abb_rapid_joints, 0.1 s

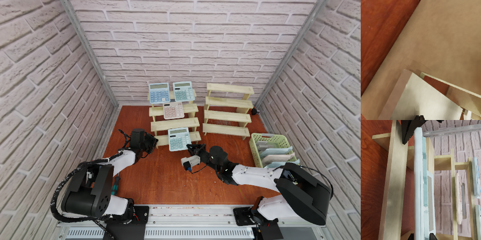R joints 43 88 32 42 -1 -82, 290 13 149, 64 73 -25, 28 8 96, 11. L joints -8 86 36 9 18 -73, 372 202 76, 66 -40 -63, 52 -35 77, 0. Camera -48 60 799, 63 0 -78, 0 -100 1
T_ROB_R: MoveAbsJ [42.8,88.5,31.6,42.4,-1.0,-81.6], vmax, fine, tool0;
T_ROB_R: g_MoveTo 11.3;
T_ROB_L: MoveAbsJ [-7.8,86.2,36.1,9.3,18.3,-73.1], vmax, fine, tool0;
T_ROB_L: g_MoveTo 0.0;

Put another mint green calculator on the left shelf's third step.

T_ROB_R: MoveAbsJ [42.8,88.5,32.4,45.0,-2.2,-81.1], vmax, fine, tool0;
T_ROB_R: g_MoveTo 0.0;
T_ROB_L: MoveAbsJ [-7.9,87.4,35.1,5.7,17.1,-73.5], vmax, fine, tool0;
